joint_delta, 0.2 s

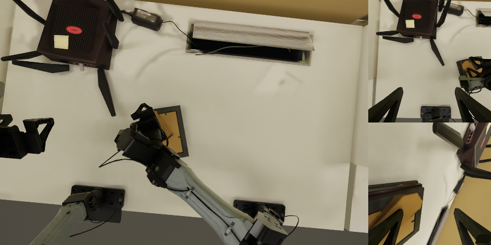R joints 62 124 94 -23 24 -63, 322 137 87, 62 28 -73, 65 34 68, 90. L joints 14 77 98 -84 6 11, 276 359 305, 46 0 -89, 1 -100 1, 91. Camera 298 25 707, 2 -2 -100, 10 -99 2

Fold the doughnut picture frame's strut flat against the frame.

R492470527450486502502 L500500500500500500501
